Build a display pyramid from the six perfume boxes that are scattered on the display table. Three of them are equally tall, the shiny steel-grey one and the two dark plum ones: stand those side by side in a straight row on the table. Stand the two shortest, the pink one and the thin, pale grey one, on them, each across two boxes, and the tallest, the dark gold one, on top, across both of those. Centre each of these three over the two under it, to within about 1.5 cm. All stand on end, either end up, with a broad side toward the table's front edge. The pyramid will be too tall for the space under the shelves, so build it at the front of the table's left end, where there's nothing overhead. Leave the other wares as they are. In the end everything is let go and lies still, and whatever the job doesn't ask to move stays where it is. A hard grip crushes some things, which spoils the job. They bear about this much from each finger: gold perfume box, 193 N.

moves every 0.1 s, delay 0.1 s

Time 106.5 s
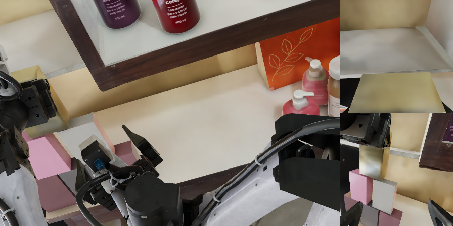C546 R429643373451487586587486547091 L398625396486533593599503514072

L496504498499499501490
L496502499
L496501499
L497501499
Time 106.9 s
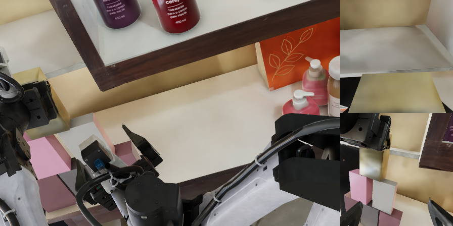C546 R429643373451487586587486547091 L398626396486533593599504514072

L498500499
L498500499
L498499499
hold
hold
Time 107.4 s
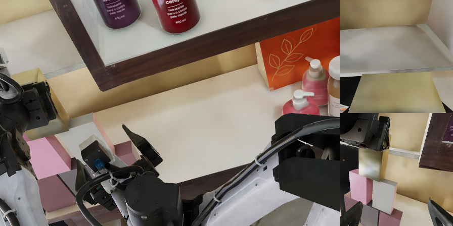C546 R429643373451487586587486547091 L397626396485533593599504514072

hold
hold
L500500500500500500520
L500500500500500500520
L500500500500500500517
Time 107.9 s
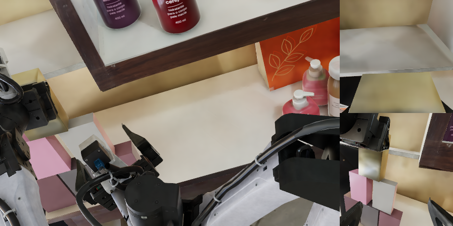C546 R429643373451487586587486547091 L397626396485533593599504515082

hold
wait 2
L505492492501501500500
L510485484502503501500
L516482474501506501500
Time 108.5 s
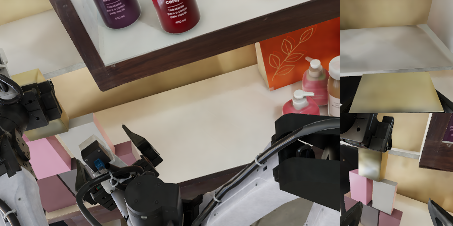C546 R429643373451487586587486547091 L397626395485533593599504514090

L520479469502508502500
L516481465501505501500
L511484463500502500500
L506486471501500500500
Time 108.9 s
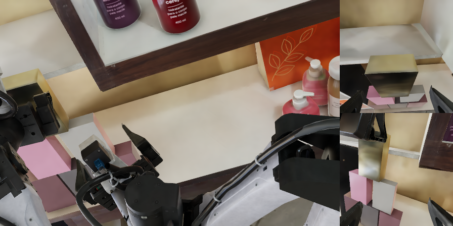C546 R429643373451487586587486547091 L400622383486534593599504514090

L504490482501500500500
L505494492501502501500
L504494497501502502500
L505495499501502502500
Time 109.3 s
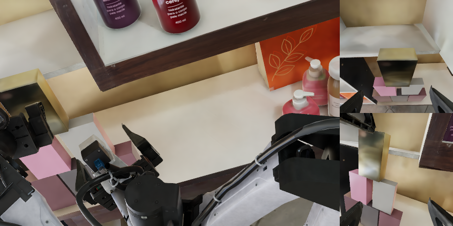C546 R429643373451487586587486547091 L400619376483533593599504516090

L504496499
L503496499
L503496499
L503497500
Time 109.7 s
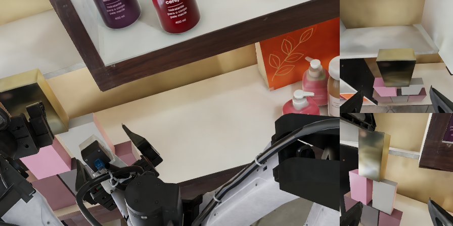C546 R429643373451487586587486547091 L400619376484533593599505516090

L502498500
hold
hold
hold
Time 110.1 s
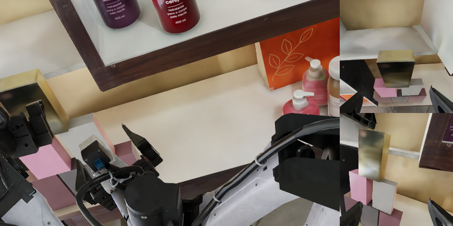C546 R429643373451487586587486547091 L401618376483532593599506516090

hold
hold
hold
hold
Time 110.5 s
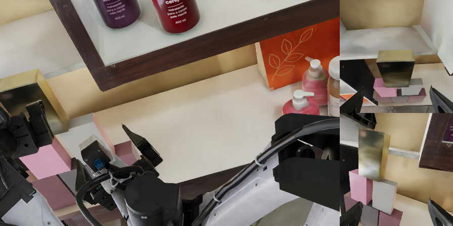C546 R429643373451487586587486547091 L401618376484532593599505516090

hold
hold
hold
hold
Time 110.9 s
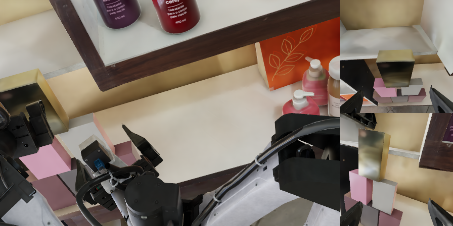C546 R429643373451487586587486547091 L401618376484532593599505515090

hold
hold
hold
hold
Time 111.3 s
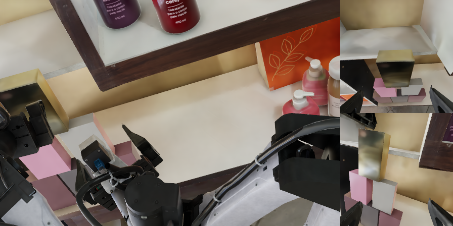C546 R429643373451487586587486547091 L401618376484532593599505515091

done
